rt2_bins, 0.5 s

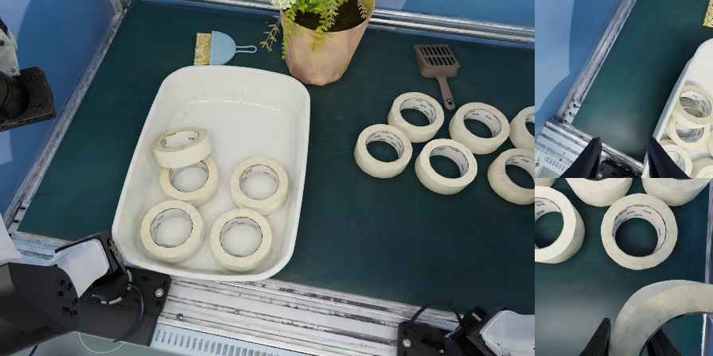R 260 -437 107, 48 6 -88, 11 -99 -1, 29. L 189 420 262, 43 23 -87, 49 -87 1, 42. Camera -117 -1 746, 47 9 -88, 19 -98 0

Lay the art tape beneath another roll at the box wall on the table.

0 122 118 110 128 128 120 255 128 128 128 128 128 128 141
